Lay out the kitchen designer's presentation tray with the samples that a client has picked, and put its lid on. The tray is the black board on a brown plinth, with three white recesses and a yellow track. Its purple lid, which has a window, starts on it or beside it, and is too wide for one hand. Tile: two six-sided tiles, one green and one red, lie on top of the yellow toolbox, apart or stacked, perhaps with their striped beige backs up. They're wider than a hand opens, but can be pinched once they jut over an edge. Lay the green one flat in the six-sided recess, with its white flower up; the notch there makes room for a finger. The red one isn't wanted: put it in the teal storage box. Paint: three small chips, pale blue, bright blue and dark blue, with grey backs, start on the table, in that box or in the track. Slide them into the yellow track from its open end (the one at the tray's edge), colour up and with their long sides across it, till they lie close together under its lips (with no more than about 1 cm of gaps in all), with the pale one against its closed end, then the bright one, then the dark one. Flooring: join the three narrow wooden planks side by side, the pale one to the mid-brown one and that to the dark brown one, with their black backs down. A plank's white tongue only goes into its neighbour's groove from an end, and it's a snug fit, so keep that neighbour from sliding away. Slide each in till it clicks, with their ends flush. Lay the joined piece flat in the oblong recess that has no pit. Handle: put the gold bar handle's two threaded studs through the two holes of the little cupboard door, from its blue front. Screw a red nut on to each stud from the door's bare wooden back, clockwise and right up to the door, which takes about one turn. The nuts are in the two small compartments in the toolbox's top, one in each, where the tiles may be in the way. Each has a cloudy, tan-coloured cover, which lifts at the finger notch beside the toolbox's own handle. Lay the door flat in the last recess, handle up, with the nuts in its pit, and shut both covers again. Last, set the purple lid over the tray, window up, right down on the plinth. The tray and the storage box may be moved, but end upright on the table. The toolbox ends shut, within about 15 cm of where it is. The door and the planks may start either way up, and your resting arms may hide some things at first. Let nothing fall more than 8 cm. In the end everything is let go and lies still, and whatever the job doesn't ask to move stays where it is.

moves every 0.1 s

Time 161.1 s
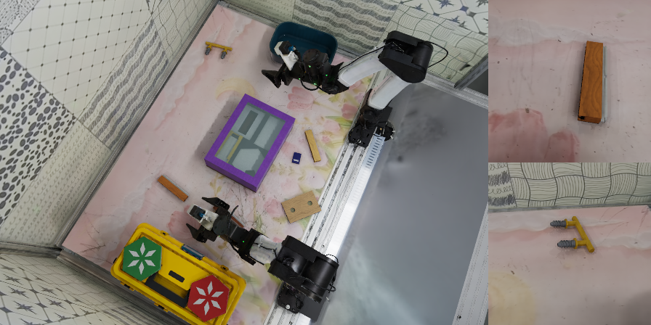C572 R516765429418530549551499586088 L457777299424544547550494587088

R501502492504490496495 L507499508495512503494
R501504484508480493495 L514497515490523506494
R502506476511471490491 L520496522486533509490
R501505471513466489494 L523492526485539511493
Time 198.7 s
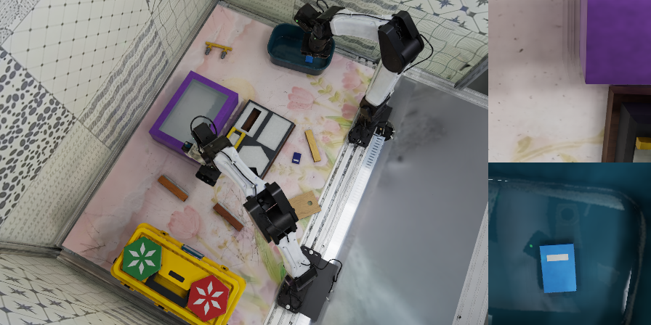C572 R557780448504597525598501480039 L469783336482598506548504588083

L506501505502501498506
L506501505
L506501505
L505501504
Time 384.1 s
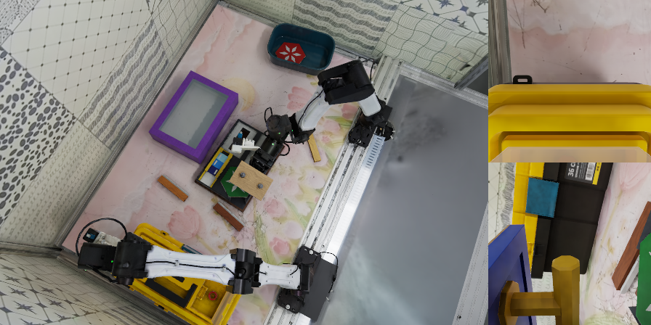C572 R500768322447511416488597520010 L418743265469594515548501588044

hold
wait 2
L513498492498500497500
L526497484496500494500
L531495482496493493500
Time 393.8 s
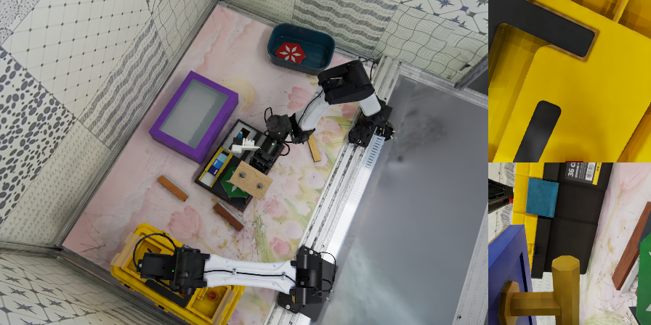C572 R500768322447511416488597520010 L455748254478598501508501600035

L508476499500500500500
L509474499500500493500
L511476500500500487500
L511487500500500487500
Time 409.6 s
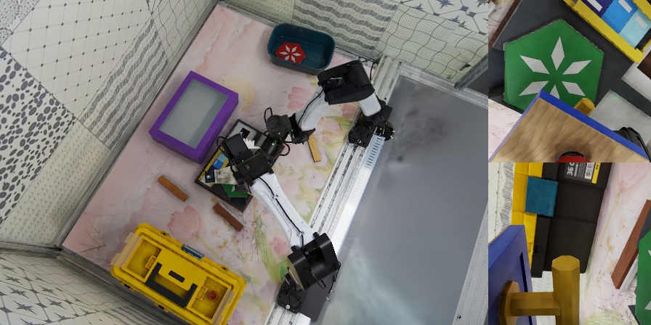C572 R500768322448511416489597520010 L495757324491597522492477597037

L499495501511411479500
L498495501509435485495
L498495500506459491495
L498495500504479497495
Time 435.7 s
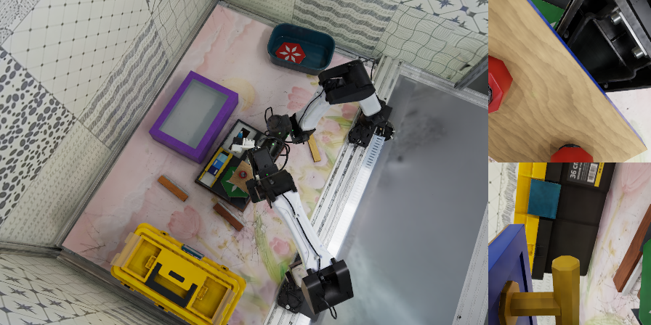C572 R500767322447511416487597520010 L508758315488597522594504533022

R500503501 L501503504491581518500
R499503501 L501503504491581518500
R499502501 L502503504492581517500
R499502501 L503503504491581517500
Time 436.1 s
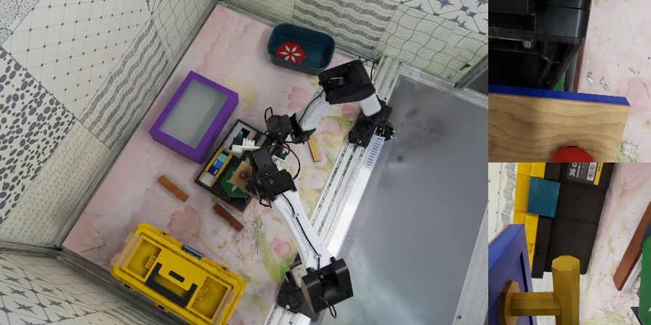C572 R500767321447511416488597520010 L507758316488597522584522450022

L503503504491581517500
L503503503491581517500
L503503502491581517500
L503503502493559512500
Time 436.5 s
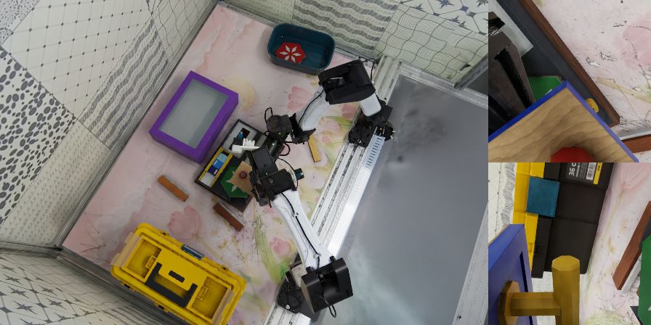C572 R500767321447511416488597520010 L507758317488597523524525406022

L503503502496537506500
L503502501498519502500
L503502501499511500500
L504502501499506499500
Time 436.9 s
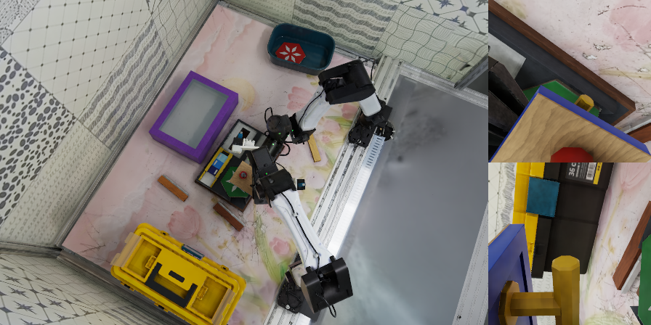C572 R500767321447511416488597520010 L507759317488597523501523403022

L504502501499504498500
L503502501
L503502501
L503501502
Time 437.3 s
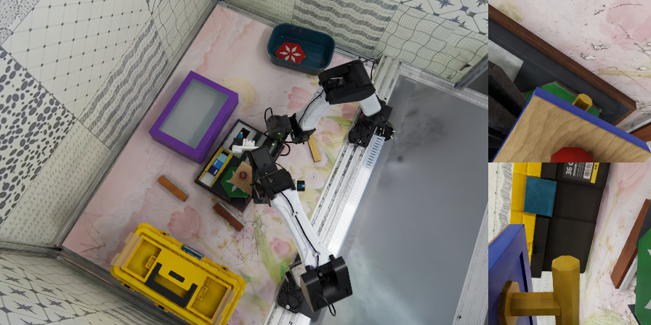C572 R500768321447512416489597521010 L507759317489597522498522402022

L504500502
L503500502
R499498500 L503499502
R499498500 L503499501
R499498500 L503499501
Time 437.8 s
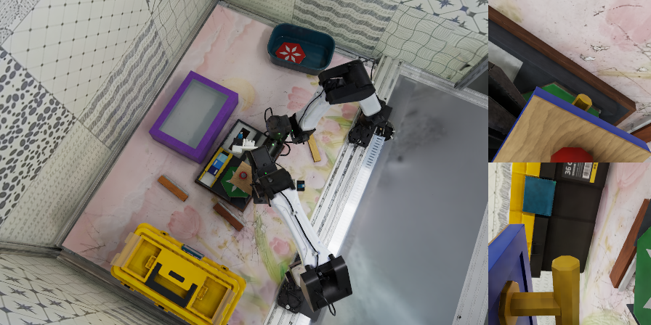C572 R500768321448512416489597521010 L507759317489597522499522402022

R499498500 L502499501
R499498500 L502499501
R499497500 L502499501
R499498500 L502499501
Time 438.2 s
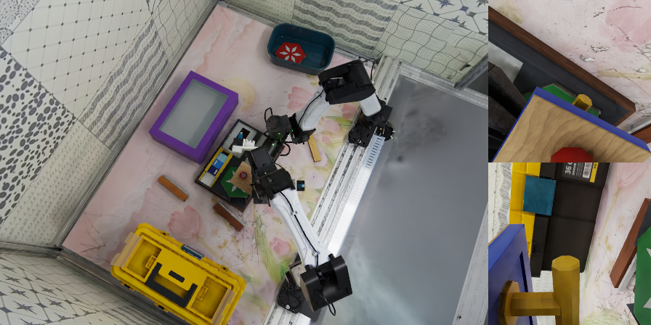C572 R500768321448512416489597521010 L508759317490597522499522402022

R499498500 L502499501
R499498500 L502499501
R499498500 L502499501
L502500501
L502500501
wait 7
L501500501501500500516
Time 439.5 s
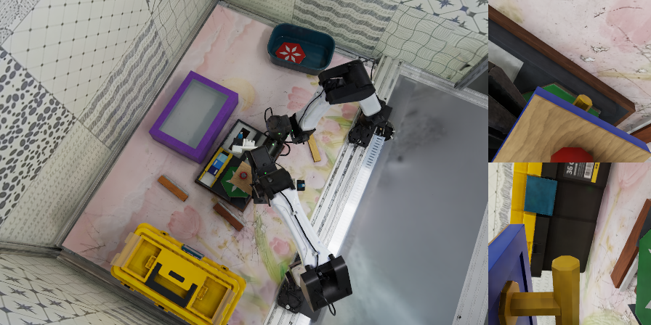C572 R500768322447512416489597521010 L508759317491597522499522403025

L501500501501500500516
L497500500500500502509
R503500498499497500491 L490500496499498505500
R504500497499496500491 L489500496498498505500
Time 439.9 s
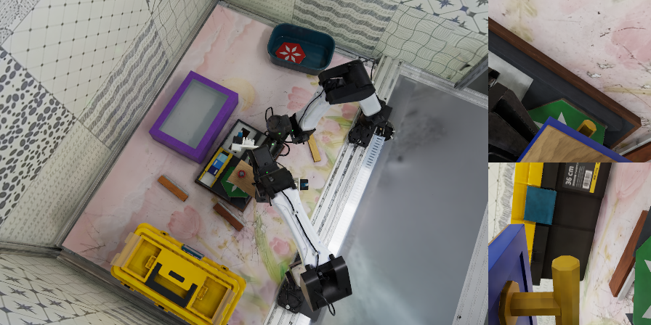C572 R499768322444511418488597521010 L511759318495597524498524403037

R504500497499496500491 L489500496498498505500
R504501497499497499491 L491500496500474499500
R503502498 L493500497503450492500
R502502499 L495500498506431485500
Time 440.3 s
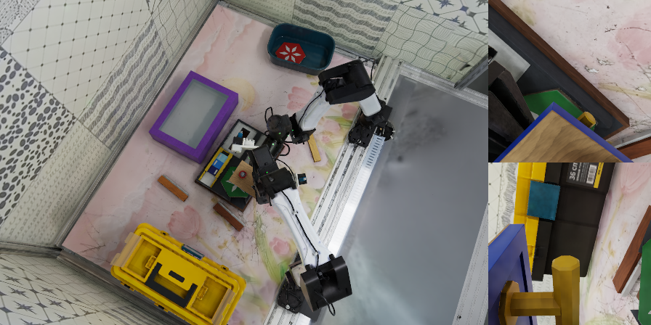C572 R499767322446511416488597520010 L509759318492597523515524404037

R501502499 L497500498507421482500
R501502500 L498500498508416481500
R500503500 L498500498508413480500
R500502501 L498500499508412480500
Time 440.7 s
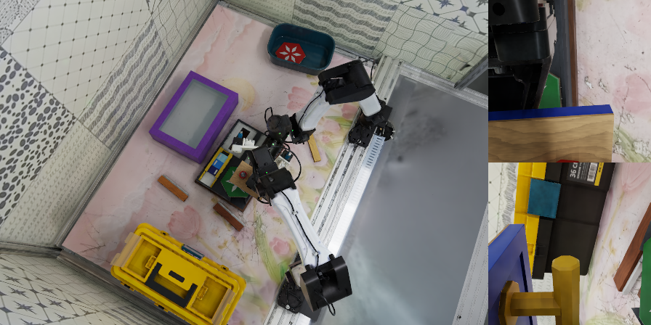C572 R500767322447511416488597520010 L508759317491597522586519453037

R500502500 L498500499509411479500
L498500499509411479500
L498500500509411480500
L498500500509411480500
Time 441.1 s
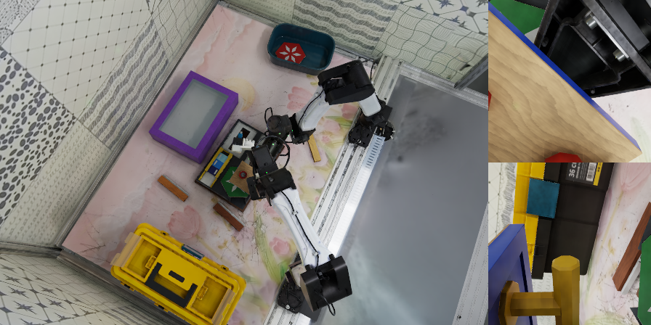C572 R500767322447511416488597520010 L508759316490597521594502535037

L498500500509411480500
L498500500509411480500
L499500500509411479500
L499500500509411479500
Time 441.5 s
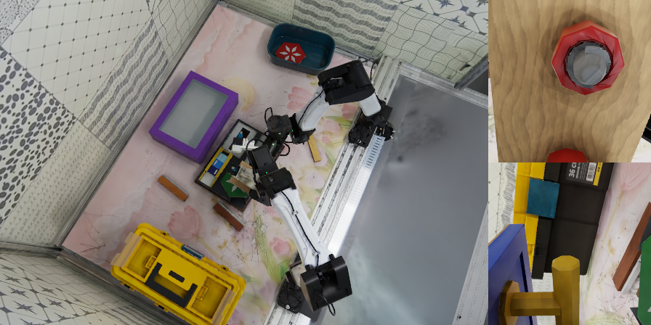C572 R500767322447511416488597520010 L509759316491597521534483593037

L499500500509412479500
L498500500509412480500
L498500500509411480500
L498500499506435486495
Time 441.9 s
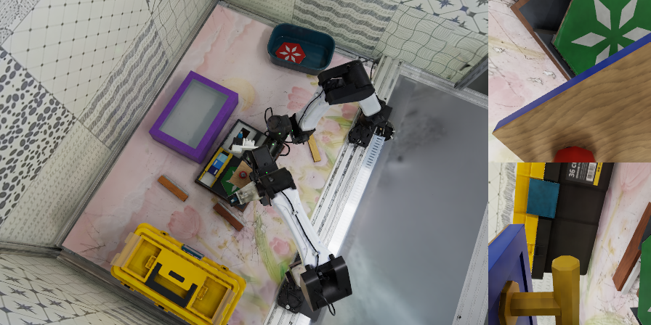C572 R500767322447511416488597520010 L510759316492597521452478585036

L498500499504459491495
L498500499502479496495
L498500499501489498495
L498500500501494500495
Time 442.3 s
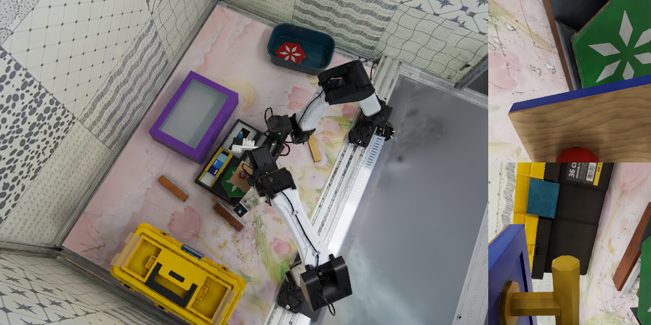C572 R500767322447511416488597520010 L510759316492597521432479570029

L498500500500497500495
L498500499500499501495
L498500498500500501495
L499500499500500501495
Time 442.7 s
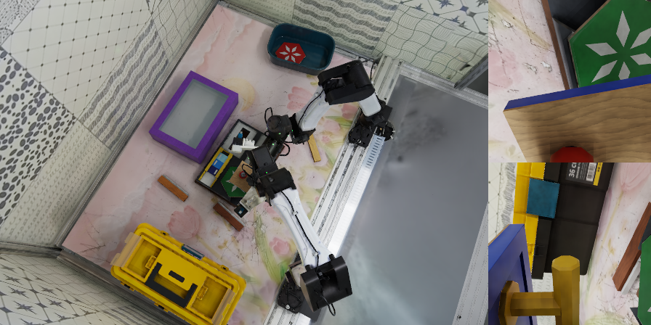C572 R500767322447511416488597520010 L509759317491597522430479568023

L499501498499501501495
L500501498499501501495
L500501498499501500495
L500502498497522506508
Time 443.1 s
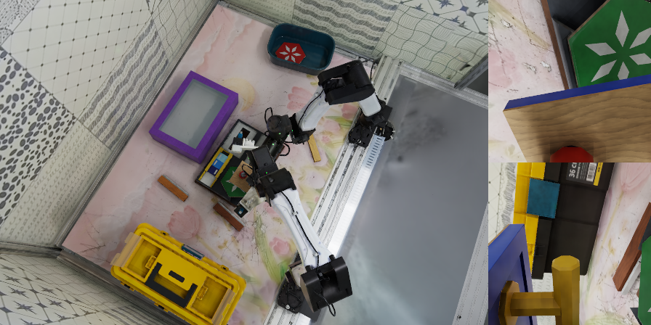C572 R500767322447511416488597520010 L509759317491597522431478569022

L499502499495544511500
L499501499493562515500
L499501499492571517500
L499501499491576518500
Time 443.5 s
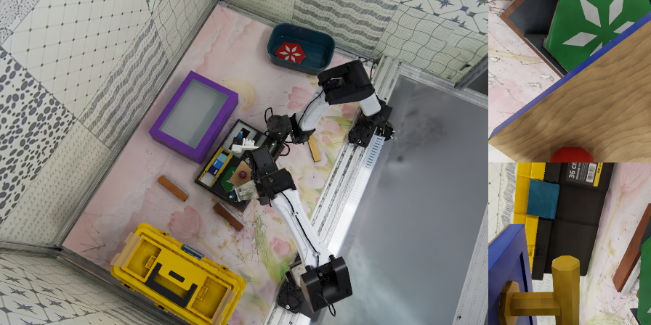C572 R500767322447511416488597520010 L509759316491597522479477595022

L499501500491578519500
L499501500491579519500
L500501501491580519500
L500501501492580519500
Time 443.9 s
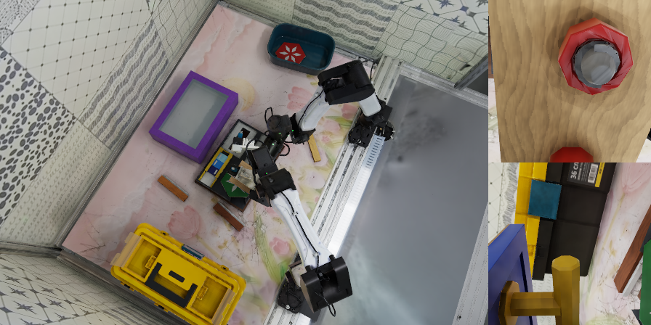C572 R499767322446510416487597520010 L508760315490597521553488584022

L500501502492581519500
R501502500 L500501503492581518500
R501502500 L500500500500500500500
R502502499 L500500500500500500500
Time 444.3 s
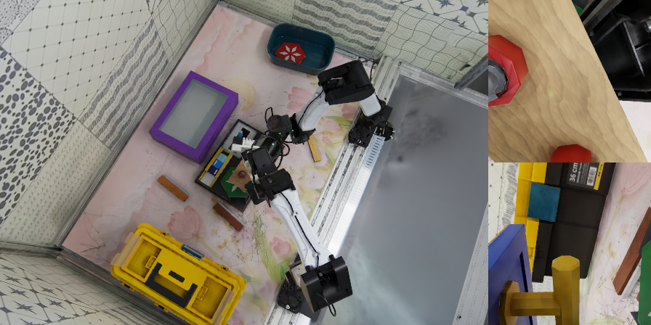C572 R499767322446510417488597520010 L507760315489597520586499551023

R502502499 L500500500501494499500
R502501499
hold
R502501499
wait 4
L499499501500501500515
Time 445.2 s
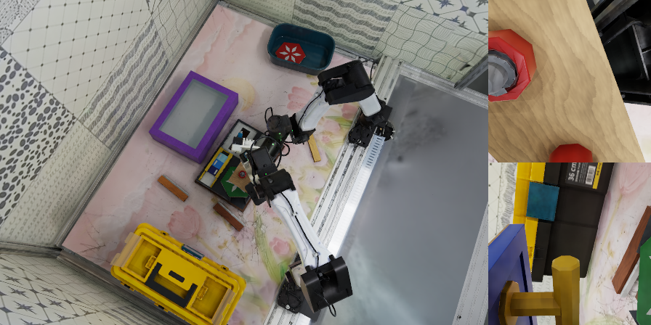C572 R499768322446511416488597520010 L508760315489597520584498553025

L499499501500501500515
L500499501500500500510
R498498501 L501499502
R497498502 L501499502
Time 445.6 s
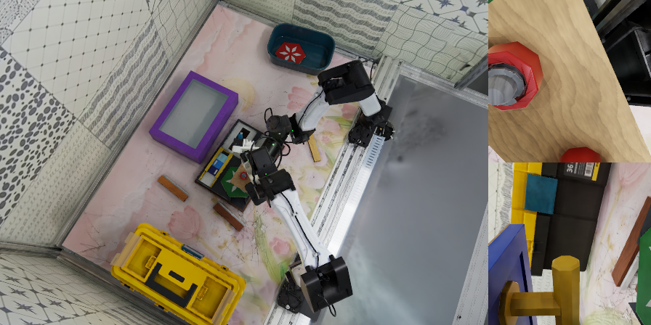C572 R500768321448511415489597520010 L507760315488597520585499552037

R497498502
R497498502 L500488500505498501500
R497498501 L501477499510498502500
R497498501 L498467500513497504500
R498498501 L495464501514497504500
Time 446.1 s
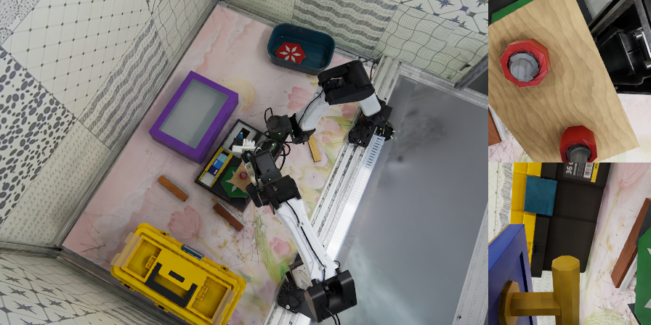C572 R500768321448512416489597520010 L507753314485595528585498553037

R498498501 L489466505513495502500
R499497500 L483466509514493501500
R499498500 L488476509510495500500
R500498500 L495485508507498499500
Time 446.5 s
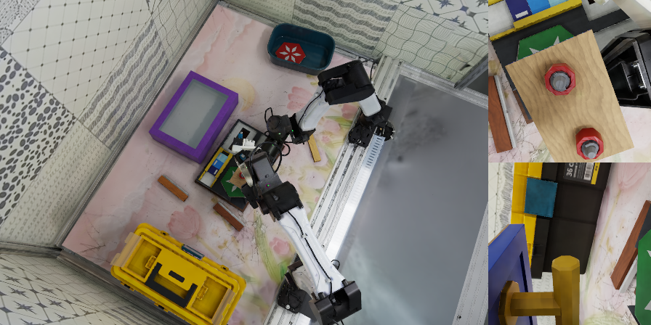C572 R500768322447511416489597520010 L503745314480591536582495558037

L500493507505500499500
L500495507504500499500
L500495506503500499500
L500495506503500499500
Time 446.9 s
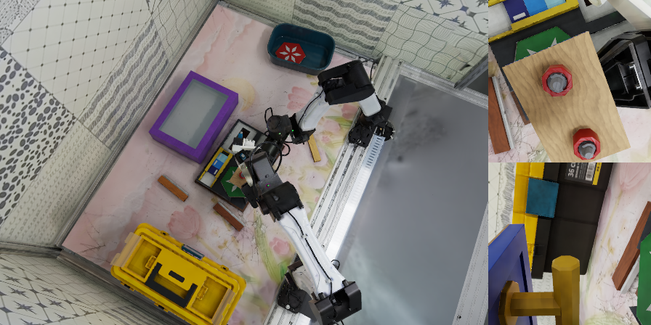C572 R500768322447511416488597520010 L503744315480591537582494557037

L499495506503500499500
L499497505
L499499503
L499500502
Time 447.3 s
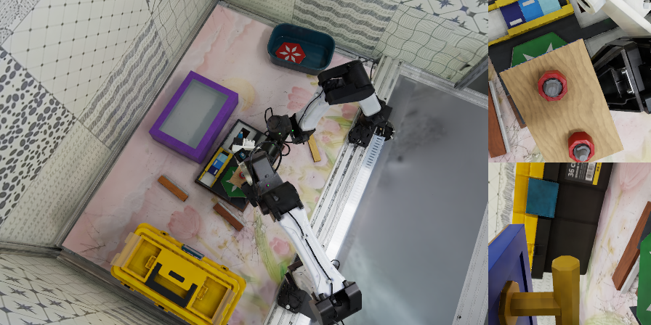C572 R500768322447511416488597520010 L503743316481590540582492557037

hold
hold
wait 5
R499496506510503508491 L479493505500507498494
R499492512519507516491 L459485510499515497494
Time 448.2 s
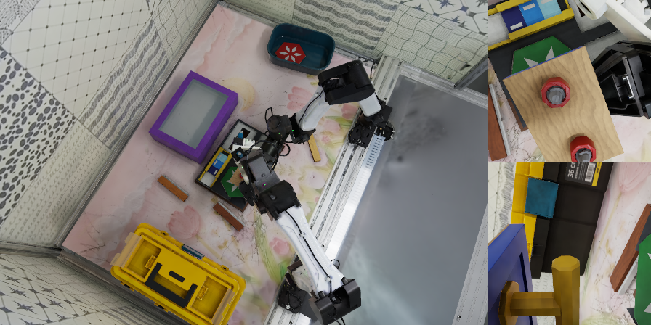C572 R500768322446513417485596524010 L498742317482590540582491557034

R499487517527510522491 L449482515499522495491
R498480519530512526491 L459485516498530494494
R498480519533511527491 L484492515498535492500
R499487519535511525491 L501496514499536491500
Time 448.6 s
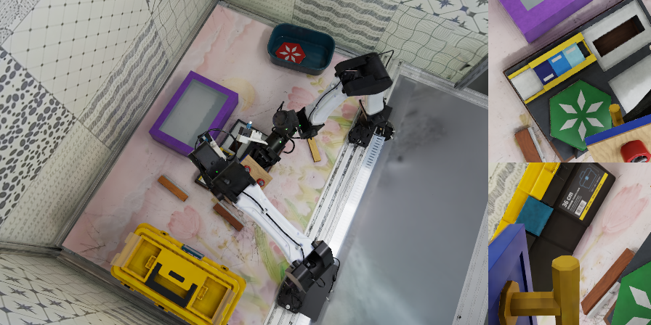C572 R499763327434517426468582547010 L479736323490590543589489543027

R500493520537511522491 L519501515500535490500
R500494521538511520491 L527503516501533489500
R500494522540510519491 L531509522502531489500
R500494522541509518491 L531512527503528489500
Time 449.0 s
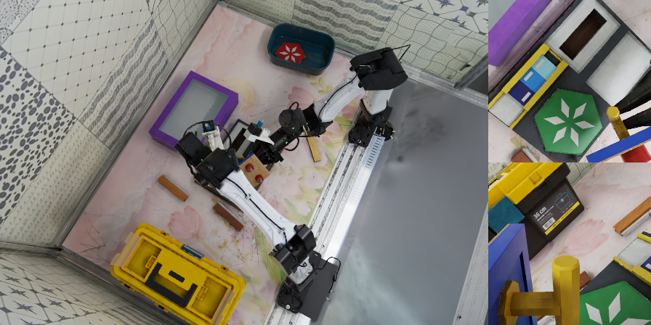C572 R499761332423524440458552575010 L480735330509589545597483516027

R500496522542509516491 L534519537504526490500
R501498522542508514491 L534522544504524490500
R502499523543508512491 L533526551505521491500
R503498524544507511491 L530527557506518492500
